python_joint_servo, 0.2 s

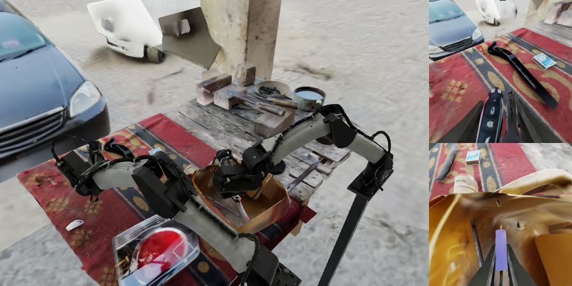R joints 66 146 121 -49 43 72, 326 136 45, 71 -10 -70, -20 -98 -7, 17. L joints 19 150 125 -20 47 37, 633 403 77, 69 -53 -49, -61 -79 -1, 53. Camera -166 640 758, 58 -55 -60, -69 -73 0
right.servo_j([1.147, 2.544, 2.113, -0.862, 0.752, 1.265])
right.gripper.move(0.017)
left.servo_j([0.337, 2.618, 2.174, -0.357, 0.815, 0.651])
left.gripper.move(0.053)

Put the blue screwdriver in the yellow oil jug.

right.servo_j([1.129, 2.582, 2.120, -0.906, 0.775, 1.243])
right.gripper.move(0.009)
left.servo_j([0.311, 2.464, 1.997, -0.250, 0.725, 0.583])
left.gripper.move(0.047)
